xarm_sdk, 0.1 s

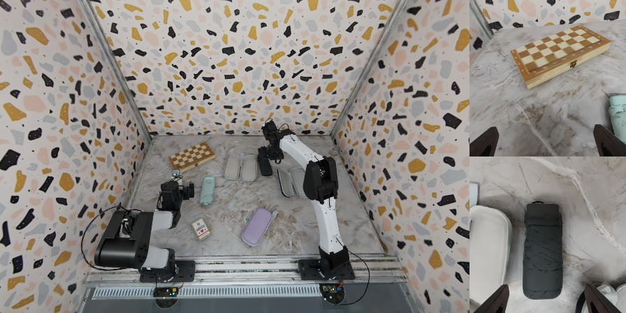R 499 -131 90, 32 2 -95, 12 -99 2, 74. L 351 304 82, 89 9 -44, 7 -100 -7, 94. Camera -145 62 870, 64 -2 -77, -1 -100 1
right.set_servo_cartesian([499.3, -130.7, 90.1, 178.7, -18.6, 7.4])
right.set_gripper_position(670)
left.set_servo_cartesian([351.5, 304.3, 82.2, -171.2, -63.7, -4.2])
left.set_gripper_position(850)

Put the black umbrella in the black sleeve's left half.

right.set_servo_cartesian([502.4, -128.6, 87.2, 180.2, -18.7, 7.9])
right.set_gripper_position(660)
